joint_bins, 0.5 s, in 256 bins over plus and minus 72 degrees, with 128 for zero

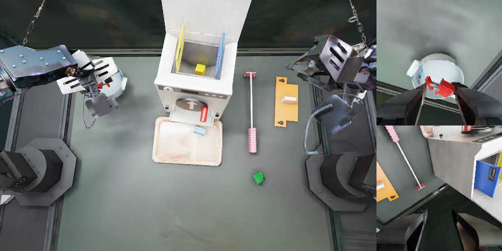R joints -33 -32 24 -11 63 -99, 212 -223 278, 37 41 -83, 26 81 52, 35. L joints 45 -8 33 15 60 103, 255 273 108, 18 9 -98, -43 90 0, 37. Camera -5 0 703, 22 2 -98, 1 -100 -1

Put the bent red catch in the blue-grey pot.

128 128 128 128 128 128 168 136 142 133 130 109 126 0
